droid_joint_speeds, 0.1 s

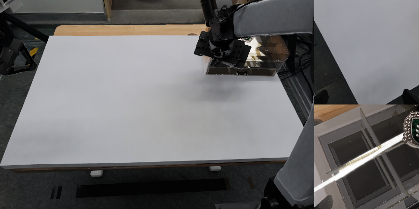R joints 11 107 69 -22 25 34, 445 -294 79, 52 -32 -79, -50 -87 3, 95. L joints -14 76 71 -57 8 13, 303 208 213, 42 -24 -88, -50 -87 0, 95. Camera -51 -58 534, 57 -5 -82, -6 -100 3

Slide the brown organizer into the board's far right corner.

[0.00, 0.00, -0.01, 0.00, 0.00, 0.01, 0.00, 0.00, 0.00, 0.00, 0.00, 0.00, 0.00, 0.00]
